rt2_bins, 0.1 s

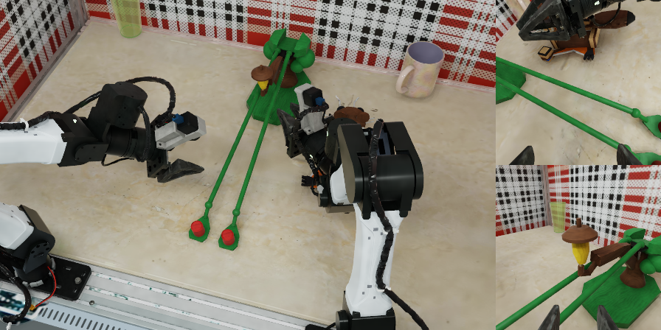R 410 -78 145, 68 73 -1, 73 -68 0, 30. L 248 65 148, 47 -71 -53, -88 -39 -26, 68. Camera -397 -216 952, 62 17 -77, 27 -96 0

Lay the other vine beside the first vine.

0 128 128 128 128 128 128 173 113 130 120 139 131 117 70
